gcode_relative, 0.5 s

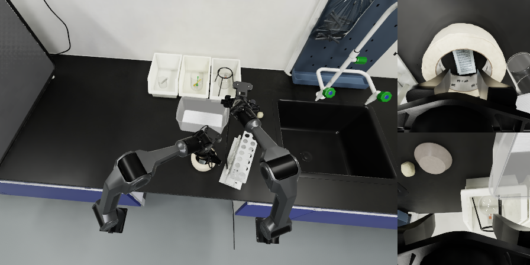R 518 -182 154, 71 -12 -69, 16 99 -1, 82. L 287 -39 44, 24 -14 -96, 51 86 0, 39. Camera -98 -20 922, 50 2 -87, 6 -100 2

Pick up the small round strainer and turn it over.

T1 G91 G1 X2.2 Y-13.6 Z-12.2 A1.6 B5.2 C-3.2 S82.9
T2 G91 G1 X-0.6 Y0.4 Z19.3 A-1.1 B-2.3 C0.1 S37.9
